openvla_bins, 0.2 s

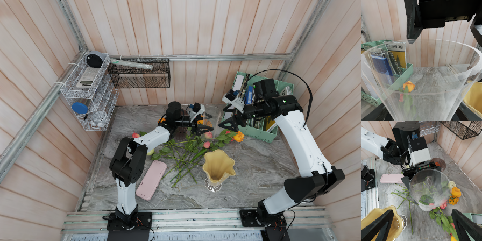R 182 -16 706, -76 17 63, 36 -69 62, 92. L 140 11 786, 100 6 -3, -7 77 -64, 69. Camera 895, -1 -63 -77

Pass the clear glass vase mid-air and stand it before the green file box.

116 130 137 128 128 128 255 128 128 128 128 128 128 173
